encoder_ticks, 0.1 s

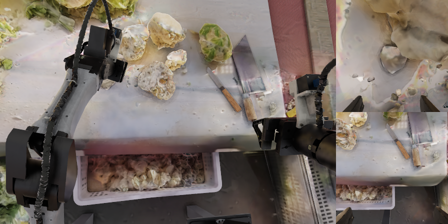R joints -12 78 98 -84 -6 -11, 280 -274 315, 45 1 -89, 1 -100 -1, 93. L joints -13 131 102 -33 5 6, 533 98 47, 43 -18 -88, -34 -94 2, 65. Camera 201 39 771, 23 -16 -96, -5 -99 15
1907,2938,3164,1096,1980,1921,93,1904,3542,3205,1676,2100,2118,65

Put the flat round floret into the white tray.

1907,2938,3164,1096,1980,1921,93,1895,3542,3224,1686,2087,2110,64
